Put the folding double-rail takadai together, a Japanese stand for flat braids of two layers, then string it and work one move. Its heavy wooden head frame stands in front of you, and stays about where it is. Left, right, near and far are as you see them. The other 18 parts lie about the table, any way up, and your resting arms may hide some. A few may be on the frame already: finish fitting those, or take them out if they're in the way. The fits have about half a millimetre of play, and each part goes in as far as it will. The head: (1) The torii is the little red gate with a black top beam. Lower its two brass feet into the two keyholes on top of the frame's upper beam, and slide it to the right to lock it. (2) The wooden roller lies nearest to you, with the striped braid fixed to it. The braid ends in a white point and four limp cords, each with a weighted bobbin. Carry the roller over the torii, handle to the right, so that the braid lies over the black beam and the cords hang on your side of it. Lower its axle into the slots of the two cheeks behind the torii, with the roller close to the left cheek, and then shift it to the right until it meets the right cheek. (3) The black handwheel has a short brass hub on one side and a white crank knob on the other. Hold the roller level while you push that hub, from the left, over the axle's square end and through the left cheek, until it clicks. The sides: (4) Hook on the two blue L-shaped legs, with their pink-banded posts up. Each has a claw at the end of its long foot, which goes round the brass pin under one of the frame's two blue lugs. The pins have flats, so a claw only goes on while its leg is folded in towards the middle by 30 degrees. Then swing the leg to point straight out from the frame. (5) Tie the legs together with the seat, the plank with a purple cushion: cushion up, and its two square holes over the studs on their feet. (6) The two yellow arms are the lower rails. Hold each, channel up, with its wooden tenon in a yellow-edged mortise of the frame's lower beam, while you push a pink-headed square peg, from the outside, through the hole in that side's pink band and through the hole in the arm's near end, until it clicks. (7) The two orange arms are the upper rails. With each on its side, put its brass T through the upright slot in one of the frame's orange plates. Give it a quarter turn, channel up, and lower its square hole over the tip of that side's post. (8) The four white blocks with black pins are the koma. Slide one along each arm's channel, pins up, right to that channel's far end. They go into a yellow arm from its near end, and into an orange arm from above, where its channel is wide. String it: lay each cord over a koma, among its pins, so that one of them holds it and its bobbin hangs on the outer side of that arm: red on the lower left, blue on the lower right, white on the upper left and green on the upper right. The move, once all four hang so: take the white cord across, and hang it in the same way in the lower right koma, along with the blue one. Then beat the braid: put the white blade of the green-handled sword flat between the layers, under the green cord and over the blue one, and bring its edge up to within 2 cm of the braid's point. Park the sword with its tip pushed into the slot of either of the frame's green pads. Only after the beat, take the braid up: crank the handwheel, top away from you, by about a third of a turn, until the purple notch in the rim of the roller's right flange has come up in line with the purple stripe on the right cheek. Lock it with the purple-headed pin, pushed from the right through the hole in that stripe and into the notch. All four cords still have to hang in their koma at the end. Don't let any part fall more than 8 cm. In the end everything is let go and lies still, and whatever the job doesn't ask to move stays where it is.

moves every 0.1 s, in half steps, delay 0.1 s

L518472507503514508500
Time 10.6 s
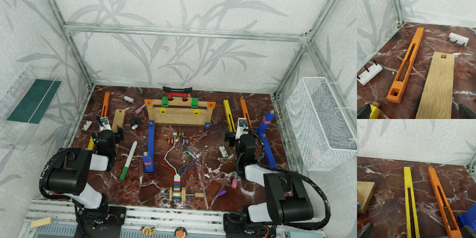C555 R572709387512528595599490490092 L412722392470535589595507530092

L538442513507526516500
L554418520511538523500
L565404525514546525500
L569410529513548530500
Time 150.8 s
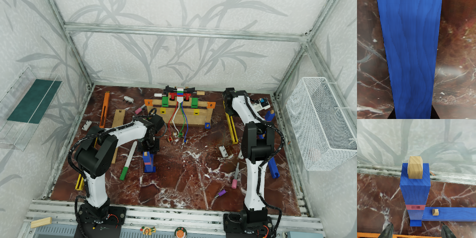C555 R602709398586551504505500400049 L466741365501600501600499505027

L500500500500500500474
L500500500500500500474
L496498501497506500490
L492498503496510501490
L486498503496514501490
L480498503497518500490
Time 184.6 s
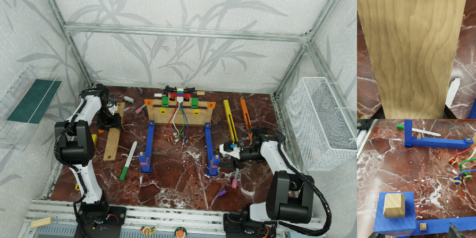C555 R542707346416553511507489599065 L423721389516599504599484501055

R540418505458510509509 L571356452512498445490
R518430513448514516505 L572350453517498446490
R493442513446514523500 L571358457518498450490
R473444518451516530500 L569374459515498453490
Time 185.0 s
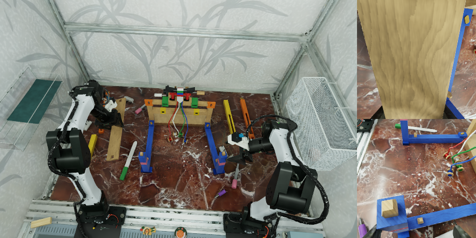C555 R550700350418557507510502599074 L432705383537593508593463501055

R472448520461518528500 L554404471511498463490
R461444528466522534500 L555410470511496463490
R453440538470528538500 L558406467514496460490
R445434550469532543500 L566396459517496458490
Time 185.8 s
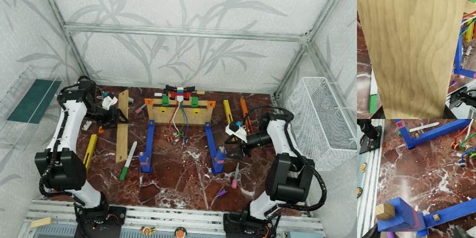C555 R547698350418558497522536591075 L444687373560578516579439502055

R437420575497536557500 L564422467515500462490
R437416581502538561500 L566420470520500460490
R440418581503538562500 L571424469520500457490
R440418581500540562500 L583424461520502455490
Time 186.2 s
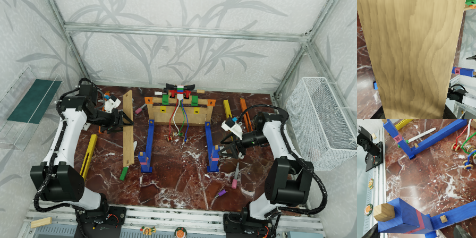C555 R541694352415552502531548582075 L453681367570569519570429501055

R451424578509530557500 L566426473518502462490
R455424577509528554500 L566422476521502459490
R458430571504526549500 L572426476522502457490
R455434560499526547500 L583428464522504455490
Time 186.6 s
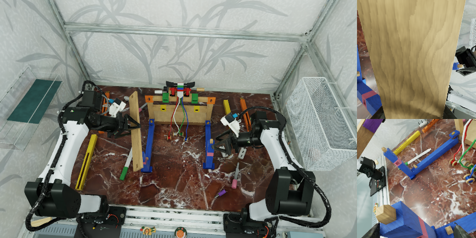C555 R535690357409539515536556575075 L462677361578559522560420500055

R466440545499516538500 L569426473522506460490
R463448517486512537500 L569420478525504457490
R455454497476508538500 L573424480525502457490
R448458482472508540500 L586430467525504455490
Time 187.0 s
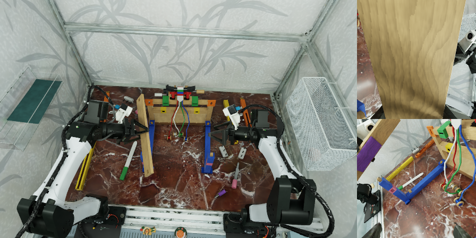C555 R533685366408528529540559571075 L472675354586546523548412497055

R457458480476502533500 L565424480527502462490
R460456483478504531500 L564420490531498460490
R459460485475508531500 L566422493531496457490
R456470479472508531500 L576430483531498457490
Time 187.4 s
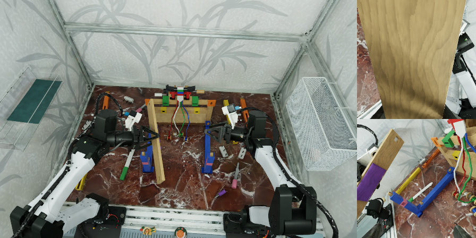C555 R528680366407518533536569563075 L483674348591534522536407494055

R452464478469510537500 L579426480532496453490
R452456480469514540500 L581416487535492448490
R460462480473510533500 L557410497535490453490
R462456479475510534500 L544404504532490453490
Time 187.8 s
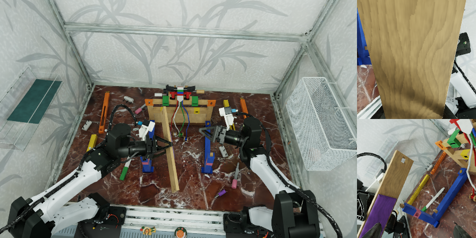C555 R522678364408511537530580552075 L495678342595525520527404492055

R462456479473510538500 L538404510532488453490
R456462468470510541500 L535414504530492459490
R456460465469508543500 L530420498528494463490
R462452465472510543500 L516414504525494466490
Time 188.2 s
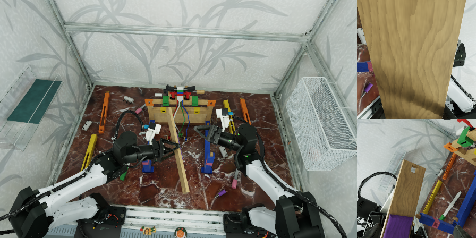C555 R516674362409501542520590540075 L502677341596516523519402489055

R464450465473508544500 L507412504527494467490
R469452463475506540500 L504416501524498470490
R474458469479504535500 L503422500523498474490
R480462472482502530500 L501424499521500476490
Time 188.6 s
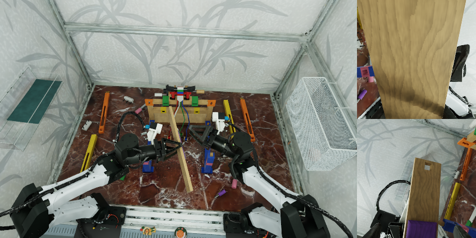C555 R510667357412490547504596527075 L503675342596511526515402487055

R489474477487500521500 L500426497520500477490
R487486484492498514500 L500426497520500477490
R483490489494496509500 L500426497520500477490
R476492490496494507500 L500426497520500477490
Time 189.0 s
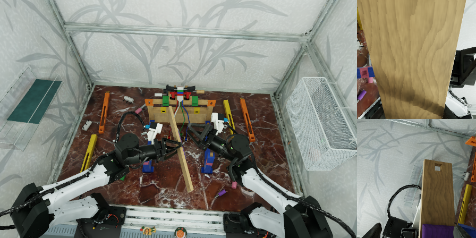C555 R509664357415486550498597523075 L503675342596511527515402487055

R475492492497494506500 L500426497523500477490
R475488494500494506500 L499426496523502477490
R476480493501494507500 L499426496523502477490
R479478490504494507500 L499428496521502479490
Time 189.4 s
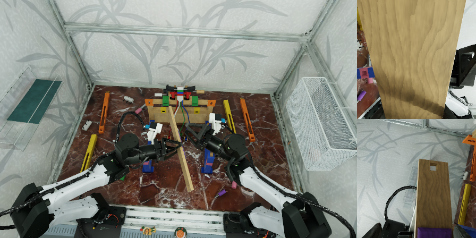C555 R507666359415488551499598521075 L503675342596511527514402487055

R482478487504492507500 L500428494521502479490
R484478485504492507500 L500428494521502479490
R487478484504492507500 L499428496521502479490
R486480483503492506500 L499428496521502479490
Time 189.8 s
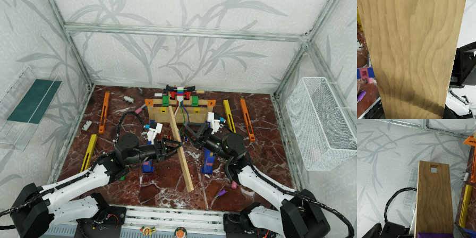C555 R506666359415488551498598521075 L503675342596511527514402487055

R486480483503492506500 L499428496521502479490
R486482483503492506500 L500428494521502479490
R486484483503492506500 L500428494521502479490
R487484482503492506500 L499430496521502479490
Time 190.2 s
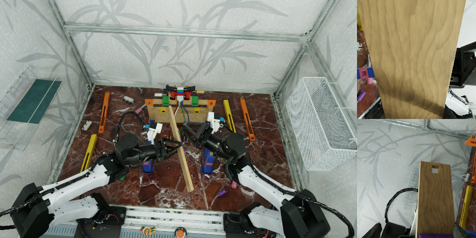C555 R506665359415487551498598521075 L503675343596510527514402487055

R489484483503492506500 L499432496520502480490
R487484482503490506500 L499434496520502480490
R487484482503490506500 L500434494520502480490
R487484482503490506500 L500434494520502480490
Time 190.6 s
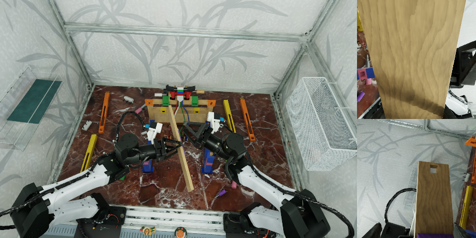C555 R506665359415487551498598521075 L503674343596509527513402486055

R487486482501490504500 L500436494518502482490
R487486482501490504500 L499436496518502482490
R489486483501492504500 L499438496518502482490
R489486483501492504500 L499436496518502482490
R489488483501492504500 L500438494518502482490
R490486484501492504500 L500436494518502482490
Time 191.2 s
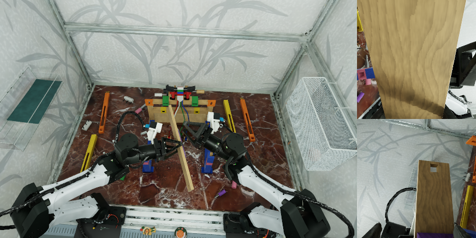C555 R505665359415487551498598522075 L503674343596509527513402486055

R490488484501492504500 L500436494518502482490
R491486486501492504500 L499438496518502482490
R491488486501492504500 L499438496518502482490
R491488486501492504500 L499436496518502482490
R491486486501492504500 L500438494518502482490
R491488486501492504500 L500438494518502482490
R491488486501492504500 L499436496518502482490
R491488486501492504500 L499436496518502482490
R490488484501492504500 L499436496518502482490
R490488484501492504500 L500438494518502482490
R490490487503494503500 L500438494518502482490
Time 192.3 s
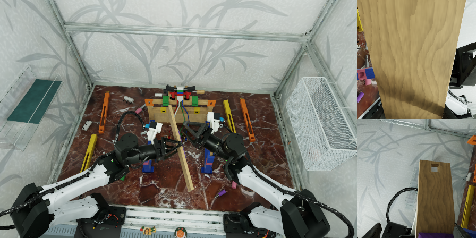C555 R505664359415486551497598521075 L503674343596509527513402486055

R491490489503494503500 L500440494517502483490
R493492490501494501500 L499444496517502483490
R493492490501494501500 L499444496515502484490
R493494490501494501500 L499444496515502484490
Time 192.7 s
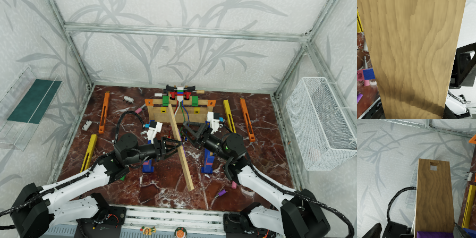C555 R505664358415485550496598522075 L503673343596507527512402485055

R493494490 L500446494515502484490
R493496490 L500446494515502484490
R493496490 L499446496515502484490
R493496490 L499448496515502484490
R493496490 L499448496515502484490
R493496490 L500448494515502484490
R494496492 L500450494514502486490
